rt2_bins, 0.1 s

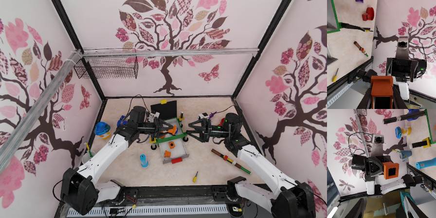R 231 -80 302, 16 98 -7, -17 -4 -98, 61. L 250 24 281, 13 -94 -32, 16 -30 94, 26. Camera -125 60 888, 64 -1 -77, -3 -100 -1

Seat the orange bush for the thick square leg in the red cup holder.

0 128 128 128 128 128 127 87 129 126 128 123 129 128 255
